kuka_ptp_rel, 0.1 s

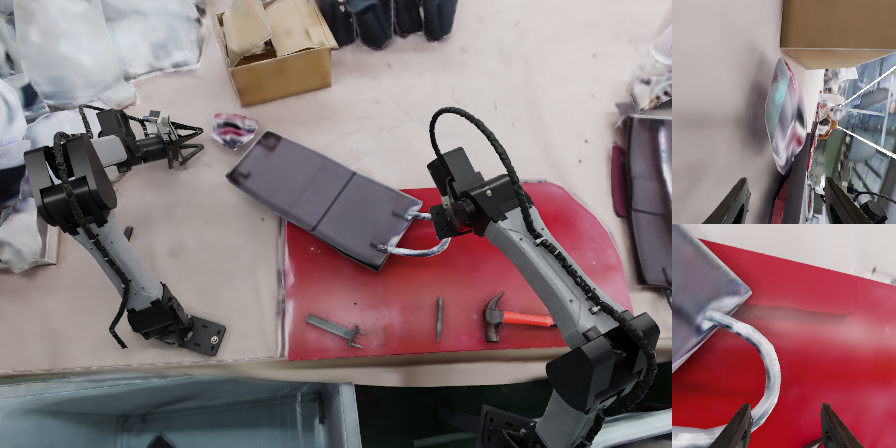R joints 41 117 108 -68 14 10, 359 -124 139, 32 -4 -95, 46 -87 19, 49. L joints 37 124 74 -13 69 -30, 438 516 59, 68 -66 -32, 26 -19 95, 54. Camera 1 5 884, 35 13 -93, 29 -96 -2

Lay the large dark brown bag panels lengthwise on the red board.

R: PTP_REL {A1 -0.02, A2 0.05, A3 0.09, A4 -0.04, A5 -0.01, A6 -0.03}
R: GRIP(50.0)
L: PTP_REL {A1 -0.01, A2 -0.11, A3 -0.26, A4 0.34, A5 -0.04, A6 -0.27}
L: GRIP(53.6)
